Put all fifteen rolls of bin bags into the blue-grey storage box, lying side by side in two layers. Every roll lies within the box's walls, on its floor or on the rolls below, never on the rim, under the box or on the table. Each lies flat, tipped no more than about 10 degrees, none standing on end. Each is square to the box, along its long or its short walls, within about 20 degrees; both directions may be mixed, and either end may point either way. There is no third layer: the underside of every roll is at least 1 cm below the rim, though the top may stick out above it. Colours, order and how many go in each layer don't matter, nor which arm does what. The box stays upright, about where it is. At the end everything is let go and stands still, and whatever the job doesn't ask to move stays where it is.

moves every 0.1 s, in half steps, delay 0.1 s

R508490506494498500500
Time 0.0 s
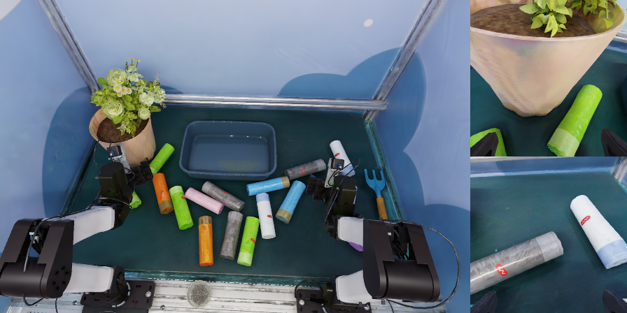C556 R575700365510548587599503488094 L412691375487541591598489519094

R515480513490494501500
R551476543470484500500
R578470572454472501500
R599486588434462498500
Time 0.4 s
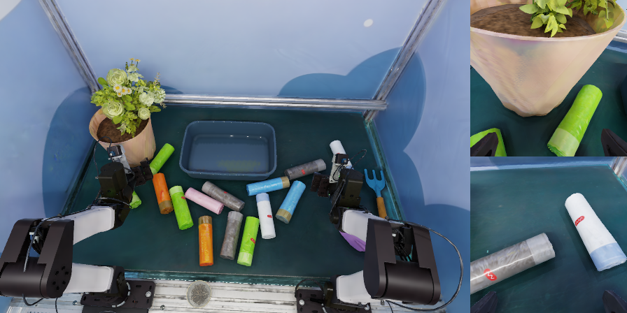C556 R582697369509554583599502488094 L412691375487541591598489519094

R593524575414452499500
R554554533414452501486
R526560498424458504486
R494550464444470507485
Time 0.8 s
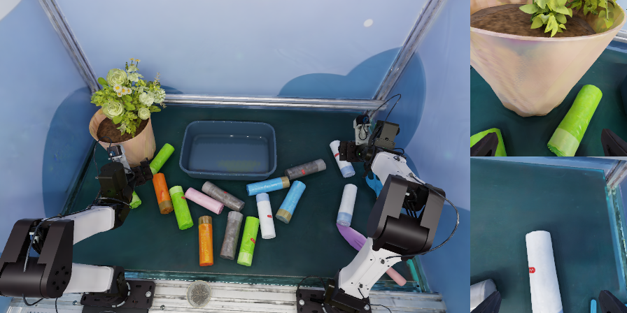C556 R602693389503576566600495502084 L412691375487541591598489519094

R482534463462478508492
R482520465478486507500
R489510481488492507500
R493504490494494504500
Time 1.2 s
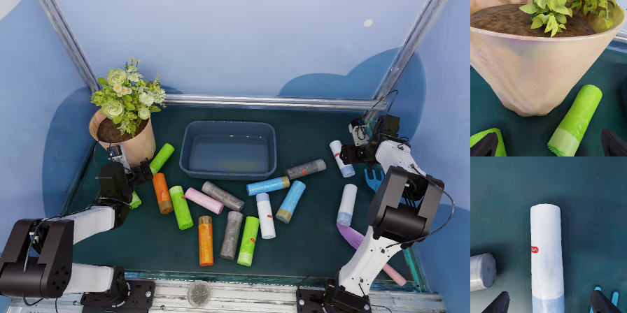C556 R601698386496586551599498511073 L412691375487541591598489519094

R496500496496496504500
hold
hold
hold
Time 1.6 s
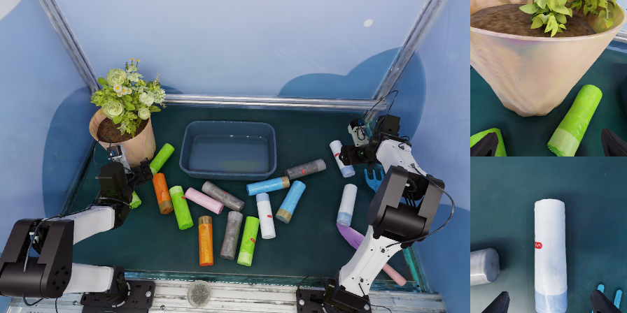C556 R601698385494587549599499513073 L412691375487541591598489519094

hold
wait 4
R500510508 L508500492498500500500
R501518512500498500500 L515500485496502500500
R498548528 L545502449486504501500
